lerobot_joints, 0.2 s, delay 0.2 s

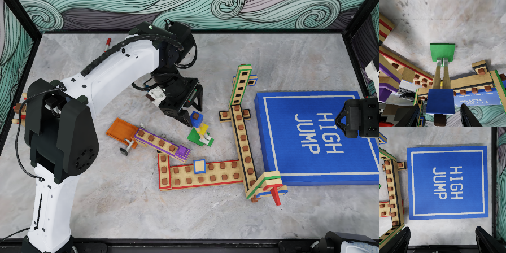R joints -6 68 77 -76 -2 -6, 244 -329 256, 42 0 -91, -1 -100 0, 82. L joints -31 130 116 -75 30 -94, 337 -1 113, -25 -44 -86, 88 -48 -1, 53. Camera -3 7 717, 45 0 -89, 0 -100 0
{"right_j1.pos": -6.3, "right_j2.pos": 67.7, "right_j3.pos": 76.9, "right_j4.pos": -75.8, "right_j5.pos": -2.2, "right_j6.pos": -6.1, "right_grip.pos": 87, "left_j1.pos": -30.9, "left_j2.pos": 130.2, "left_j3.pos": 116.0, "left_j4.pos": -75.0, "left_j5.pos": 29.6, "left_j6.pos": -93.9, "left_grip.pos": 56}

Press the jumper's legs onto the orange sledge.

{"right_j1.pos": -6.3, "right_j2.pos": 67.7, "right_j3.pos": 76.9, "right_j4.pos": -75.8, "right_j5.pos": -2.2, "right_j6.pos": -6.1, "right_grip.pos": 87, "left_j1.pos": -31.8, "left_j2.pos": 129.5, "left_j3.pos": 112.2, "left_j4.pos": -70.4, "left_j5.pos": 29.6, "left_j6.pos": -95.1, "left_grip.pos": 55}
